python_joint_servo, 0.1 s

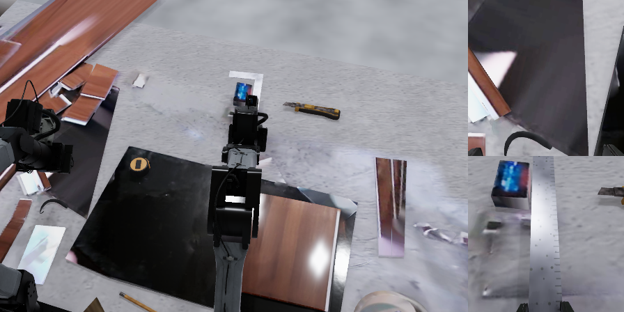R joints 11 136 97 5 3 2, 629 -109 67, 83 11 -55, 14 -99 1, 23. L joints 13 80 59 -41 -1 0, 327 312 138, 44 13 -89, 25 -97 -1, 82. Camera -194 -309 1035, 59 18 -79, 29 -96 0
right.servo_j([0.201, 2.379, 1.698, 0.094, 0.058, 0.027])
right.gripper.move(0.023)
left.servo_j([0.231, 1.399, 1.031, -0.724, -0.022, -0.008])
left.gripper.move(0.082)

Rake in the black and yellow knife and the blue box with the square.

right.servo_j([0.191, 2.460, 1.875, 0.060, 0.047, 0.027])
right.gripper.move(0.000)
